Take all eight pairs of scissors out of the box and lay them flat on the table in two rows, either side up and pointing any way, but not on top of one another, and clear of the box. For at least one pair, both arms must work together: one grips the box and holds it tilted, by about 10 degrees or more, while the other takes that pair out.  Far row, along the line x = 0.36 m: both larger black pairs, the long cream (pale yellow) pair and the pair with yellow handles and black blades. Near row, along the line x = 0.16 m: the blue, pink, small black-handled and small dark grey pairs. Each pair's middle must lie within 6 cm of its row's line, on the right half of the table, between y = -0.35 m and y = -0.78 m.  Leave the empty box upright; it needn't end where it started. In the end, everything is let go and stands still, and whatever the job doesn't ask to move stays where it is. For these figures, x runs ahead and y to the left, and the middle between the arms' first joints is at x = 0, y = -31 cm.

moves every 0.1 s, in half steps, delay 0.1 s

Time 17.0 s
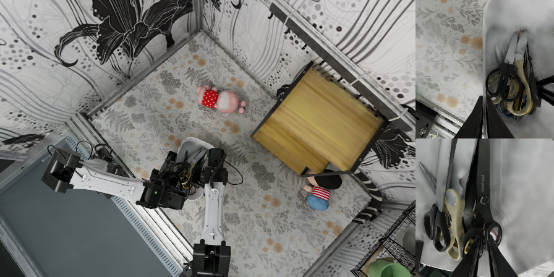C579 R487741254460591498586537464016 L462730262508591541594507466004

R498514495496502499485
R498512495496502499485
R497492497
R498472499
R501442498502500501490
R506416500507500503490
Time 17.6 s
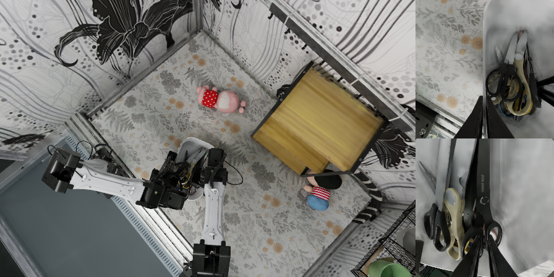C579 R487741253460591497586537464016 L462730262508591541594507466004

R511400494510500502490
R515382489510500502490
R521368485513500501490
R528368477511500500490
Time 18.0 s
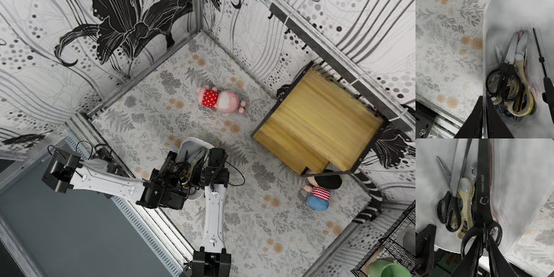C579 R488732252460591497586537465016 L462730262508591542594507466004

R524394471
R519414469
R509442478
R504458484
